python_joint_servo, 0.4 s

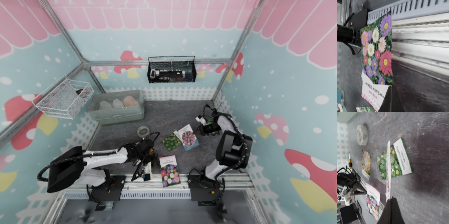R joints -18 98 70 -76 -47 -32, 283 -269 132, 7 74 -67, 16 -67 -72, 0. L joints -59 86 37 -11 38 109, 79 -18 58, -31 -67 -67, -17 73 -66, 0. Camera -53 -77 797, 62 0 -78, -1 -100 0
right.servo_j([-0.312, 1.711, 1.222, -1.325, -0.815, -0.566])
right.gripper.move(0.000)
left.servo_j([-1.024, 1.503, 0.654, -0.189, 0.665, 1.905])
left.gripper.move(0.000)

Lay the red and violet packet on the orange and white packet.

left.servo_j([-1.039, 1.446, 0.628, -0.166, 0.617, 1.812])
